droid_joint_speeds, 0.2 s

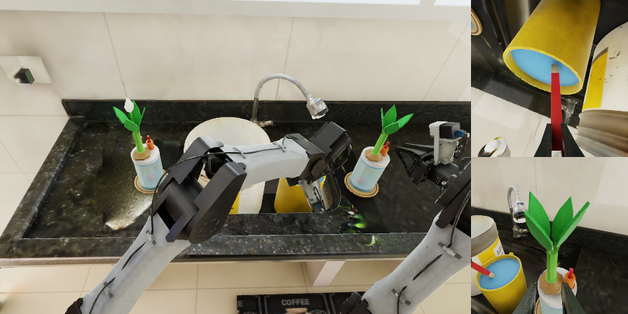R joints -52 109 58 20 -73 -29, 383 -456 215, 91 39 -15, 40 -92 -1, 27. L joints -54 140 118 -33 -27 116, 409 -212 122, 66 -14 -74, -18 93 -33, 10. Camera -120 6 702, 70 -6 -71, -4 -100 4

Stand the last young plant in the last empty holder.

[0.00, 0.00, 0.00, 0.00, 0.00, 0.00, 0.71, 0.00, 0.10, 0.06, 0.03, 0.00, 0.00, 1.00]
